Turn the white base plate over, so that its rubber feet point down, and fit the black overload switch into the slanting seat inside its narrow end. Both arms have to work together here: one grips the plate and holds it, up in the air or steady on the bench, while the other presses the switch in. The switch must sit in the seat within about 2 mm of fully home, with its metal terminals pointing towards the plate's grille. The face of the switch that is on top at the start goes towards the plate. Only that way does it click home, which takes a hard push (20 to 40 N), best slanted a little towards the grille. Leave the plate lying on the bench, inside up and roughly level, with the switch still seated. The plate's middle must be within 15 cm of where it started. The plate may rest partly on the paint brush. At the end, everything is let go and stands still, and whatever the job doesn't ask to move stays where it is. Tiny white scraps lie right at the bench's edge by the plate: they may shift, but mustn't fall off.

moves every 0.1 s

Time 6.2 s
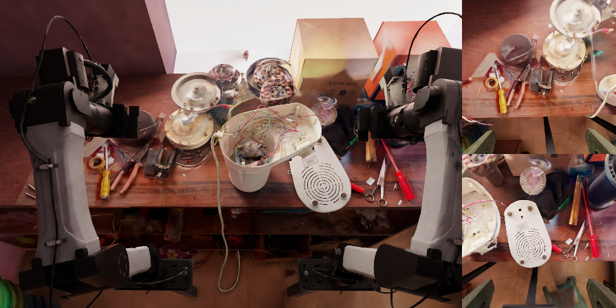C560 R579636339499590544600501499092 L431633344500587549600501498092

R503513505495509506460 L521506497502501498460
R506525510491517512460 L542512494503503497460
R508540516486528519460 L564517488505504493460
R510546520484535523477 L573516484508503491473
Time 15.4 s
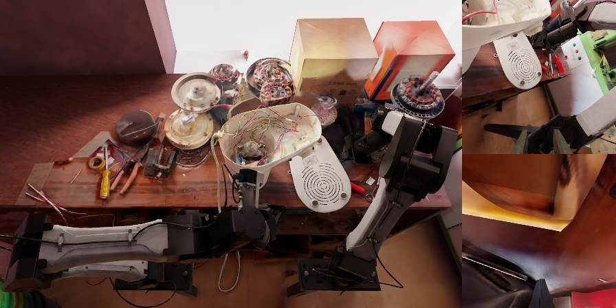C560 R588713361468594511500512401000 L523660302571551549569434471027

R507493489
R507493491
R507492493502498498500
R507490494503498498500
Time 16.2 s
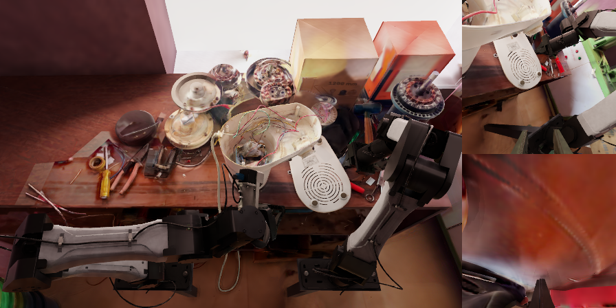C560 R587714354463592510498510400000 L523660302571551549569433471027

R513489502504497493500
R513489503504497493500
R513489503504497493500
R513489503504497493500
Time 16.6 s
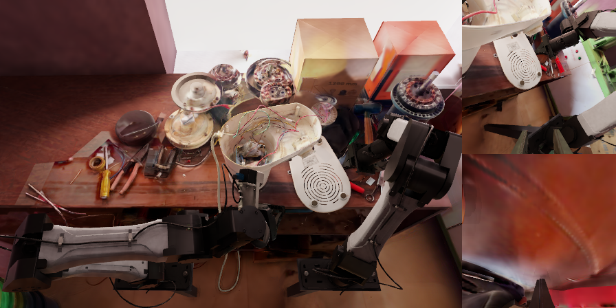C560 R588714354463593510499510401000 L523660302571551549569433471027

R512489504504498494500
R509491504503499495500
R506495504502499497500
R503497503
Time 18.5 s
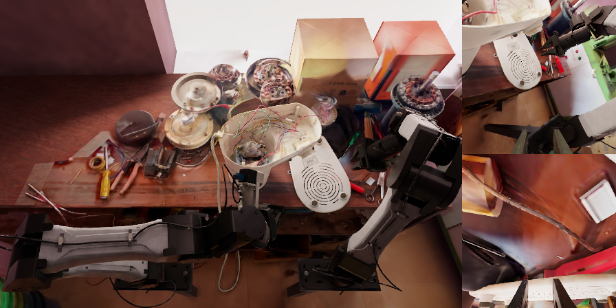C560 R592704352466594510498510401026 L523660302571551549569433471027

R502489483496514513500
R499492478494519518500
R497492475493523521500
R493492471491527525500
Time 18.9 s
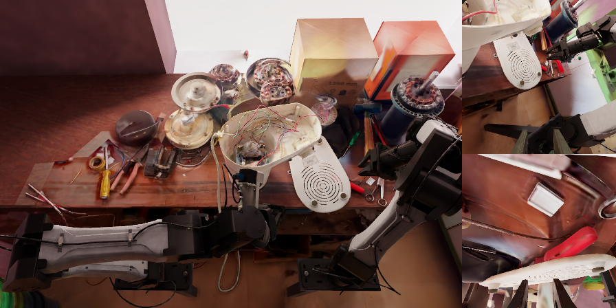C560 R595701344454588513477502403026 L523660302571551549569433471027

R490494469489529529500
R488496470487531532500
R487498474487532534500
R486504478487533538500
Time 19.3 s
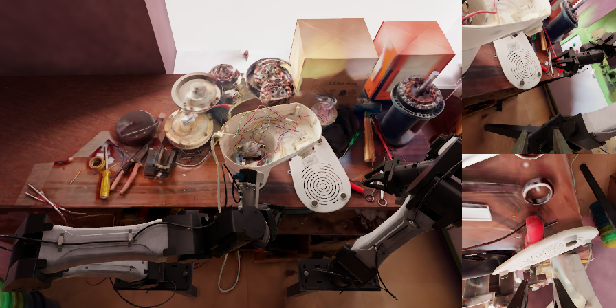C560 R595697335436574523449482416026 L523660302571551549569433471027

R485509480486533541500
R485514483486533543500
R486513486487533543500
R488513488488534544500
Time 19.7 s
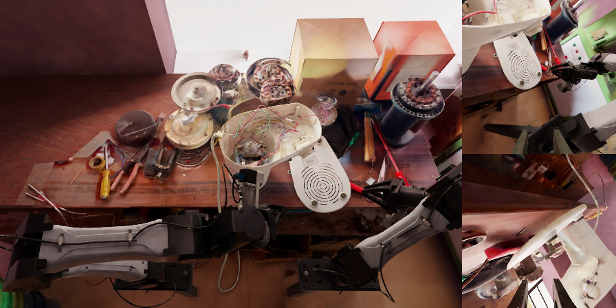C560 R594700328422548540438450440026 L523660302571551549569433471027

R489513490487534544500
R489515490487533544500
R488515491486532545500
R486518489485530546500
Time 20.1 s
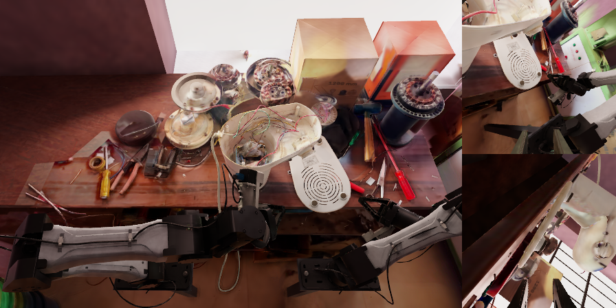C560 R592704324424520562451419467026 L523660302571551549569433471027

R485520488484529546500
R484518490485523540500
R484515492487517534500
R487508496491510523500
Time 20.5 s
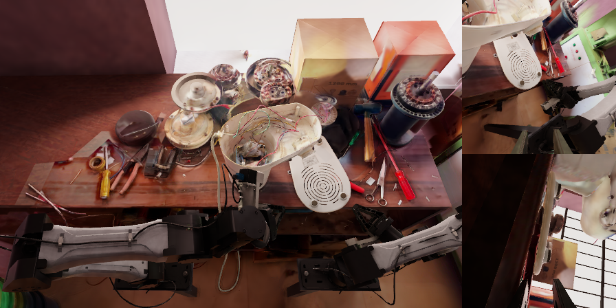C560 R590711320436503577477404485026 L523660302571551549569433471027

R490504498494506515500
R491500499495503511500
R491500498496502510500
R490500498496502510500
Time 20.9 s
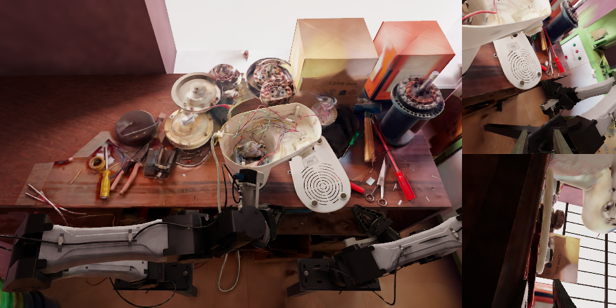C560 R590711320438502579481403487026 L523660302571551549569433471027

R490500498497502509500
R492500498497501508500
R495500499498501505500
R498500500
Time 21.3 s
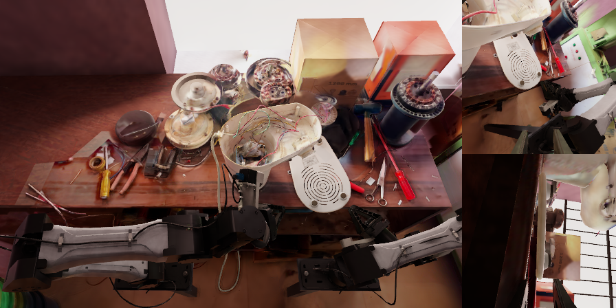C560 R588711320439500579487401490026 L523660302571551549569433471027

hold
hold
hold
hold
R489499499501497502500
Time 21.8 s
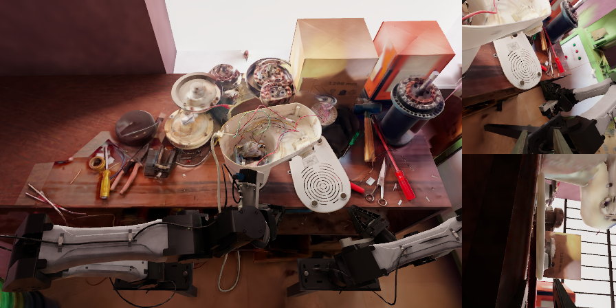C560 R588711320440499580489401491026 L523660302571551549569433471027

R480498498502496504500
R482499498502496503500
R481499500502495500500
R483499501503495497500
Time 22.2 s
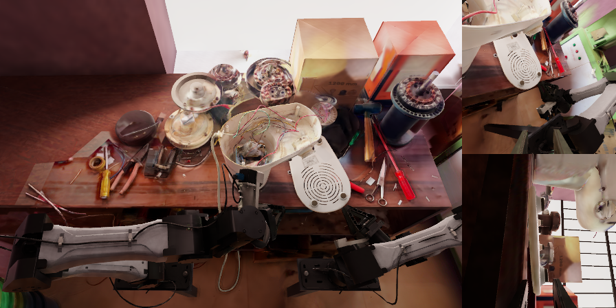C560 R582710320438496578495401491026 L523660302571551549569433471027

R482499500502495497500
R485501500503496496500
R487501500502497497500
R490500502502497497500
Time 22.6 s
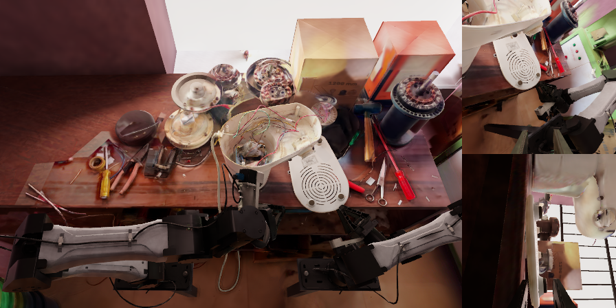C560 R578710320436495576495401490026 L523660302571551549569433471027

R492499503502498497500
R492500505502498497500
R492500506502499497500
R493500506502499497500
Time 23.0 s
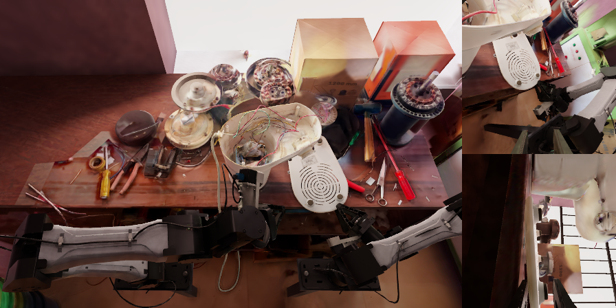C560 R576710321435496576495401490026 L523660302571551549569433471027

R495500504502499497500
R497500502502499497500
R497500501
R497500500
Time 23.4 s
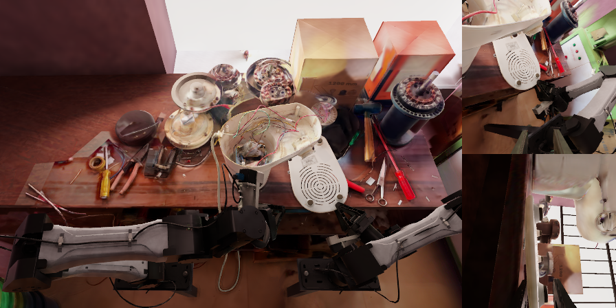C560 R576710322435496576495401490026 L523660302571551549569433471027

R497500500502499498500
R497500500
R498500500
hold
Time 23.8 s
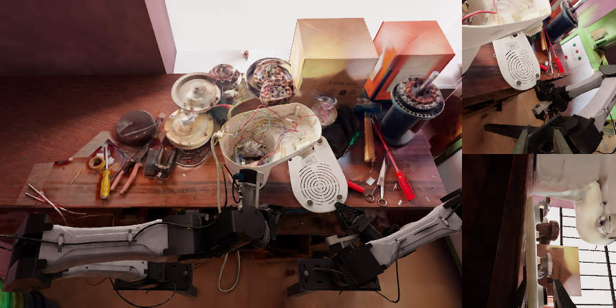C560 R576710322434496575493401488026 L523660302571551549569433471027

hold
R499501500500500499475
R499501500499500499475
R499501500498500499493
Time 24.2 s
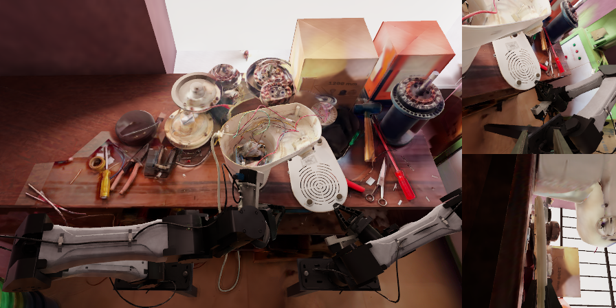C560 R575710322435496576492401488009 L523660302571551549569433471027

R500499501498500499493
R501498501498499499493
R502498501
R502499501
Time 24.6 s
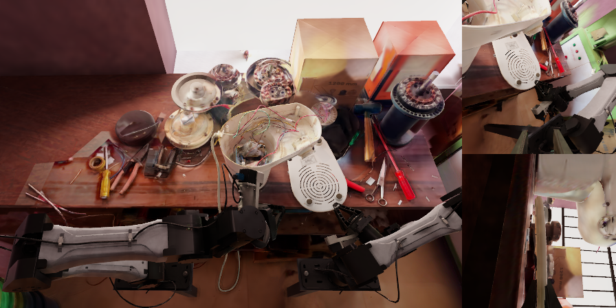C560 R575710322434498575492401490009 L523660302571551549569433471027

hold
hold
hold
hold
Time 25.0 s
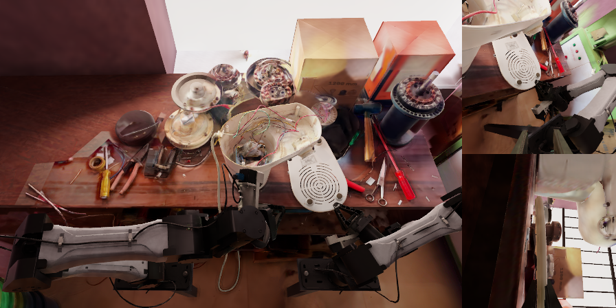C560 R575710322434498575492401490009 L523660302571551549569433471027

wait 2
R500495500502500500493
R500490500503499501493
R500485500505499501493
R500484500507498499493
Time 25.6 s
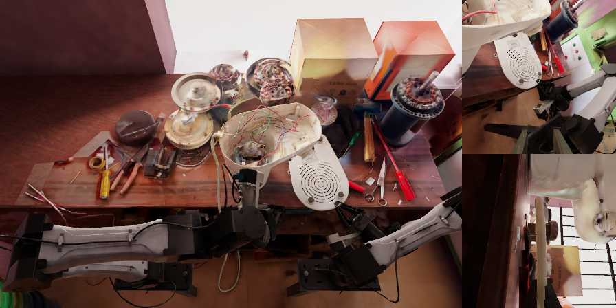C560 R575707322434495575496401490009 L523660302571551549569433471027

R500489500507498497493
R500494499506498496493
R500497499505499497493
R500498499504499498493
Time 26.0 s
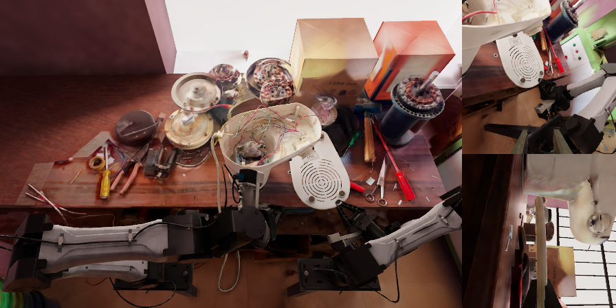C560 R576705323434494575494401486009 L523660302571551549569433471027

R500498499503499498493
hold
hold
hold
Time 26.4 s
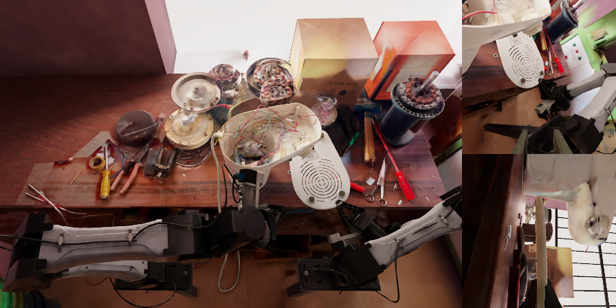C560 R575705322433493574493401485009 L523660302571551549569433471027

hold
hold
hold
hold
R505500499500491500493
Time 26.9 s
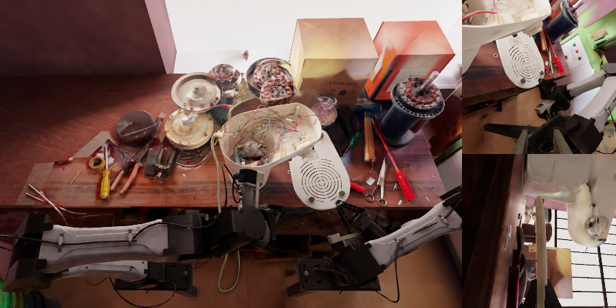C560 R576705322432493573492402484009 L523660302571551549569433471027

R510499498501483500493
R511500496501477500493
R508500493500474499493
R504503490500474500493
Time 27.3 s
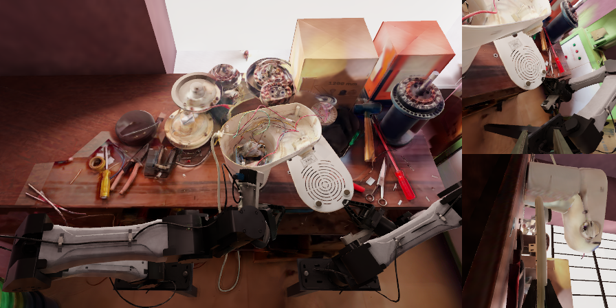C560 R580705323418493557494402480009 L523660302571551549569433471027

R501506487497477499493
R499503489496485501493
R498500493496491502493
R497499496496496503493
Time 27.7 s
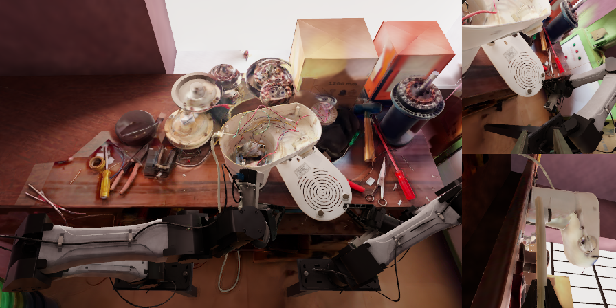C560 R580707320410496544494402479009 L523660302571551549569433471027

R498499499496498503493
R499499501497500503493
R499499501497500503493
R500499501497501502493
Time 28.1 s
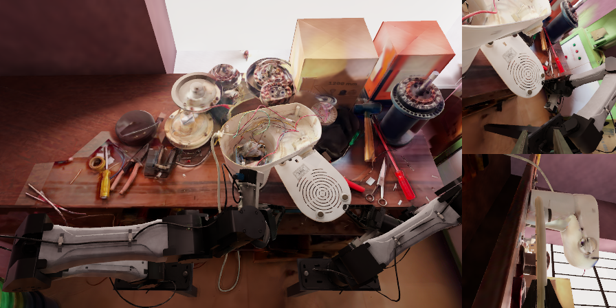C560 R580707319410496542495402480009 L523660302571551549569433471027

R500499501498501502493
hold
hold
hold
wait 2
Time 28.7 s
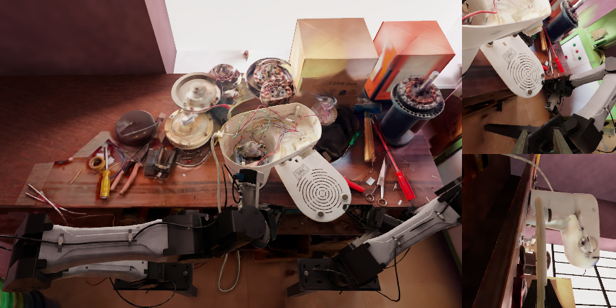C560 R580707319410496543495402481009 L523660302571551549569433471027

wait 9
R500498500
R500498500
R500498500
hold
R500503499499500504493
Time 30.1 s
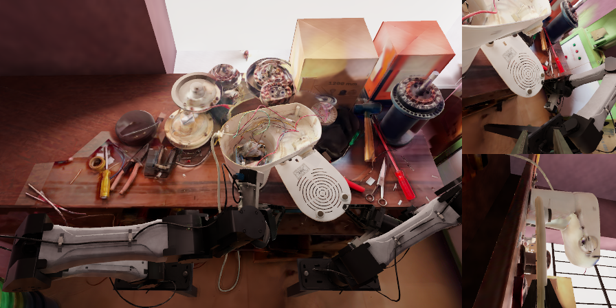C560 R580707320410495543496402481009 L523660302571551549569433471027

R499507498499500506493
R499509497499501507493
R501506498500501505493
R502505499
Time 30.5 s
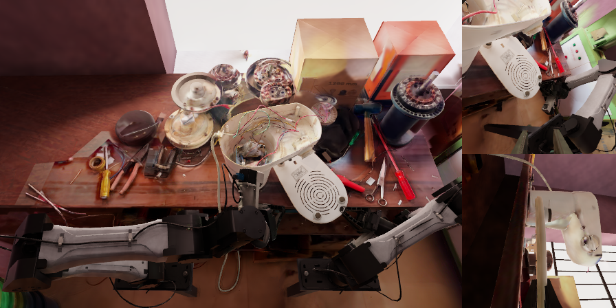C560 R579710319410491543502401483009 L523660302571551549569433471027

R503505499501500501493
R502505498
R502505498500500499493
R502504498
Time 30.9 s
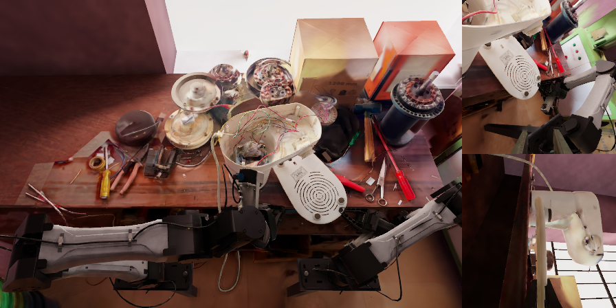C560 R579712319410490543502401483009 L523660302571551549569433471027

R502504498
R502504498
R502504498
R502503498
R502503498
R501503498
R500503498
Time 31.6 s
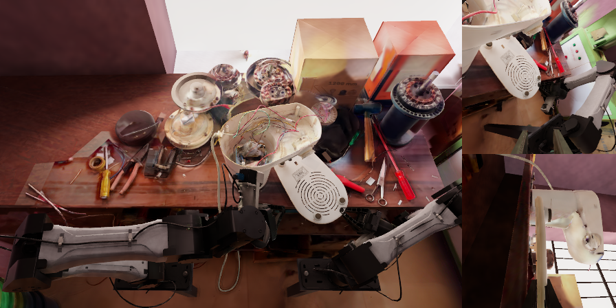C560 R579712319411491544502401483009 L523660302571551549569433471027

R499503498
R499503499
R499503499
R500503499
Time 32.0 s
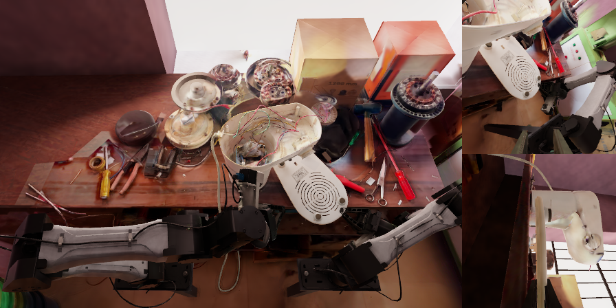C560 R579712318410491544502401484009 L523660302571551549569433471027

R500503499
R500503500
R499503500
R499503500
R499503500
R500503500
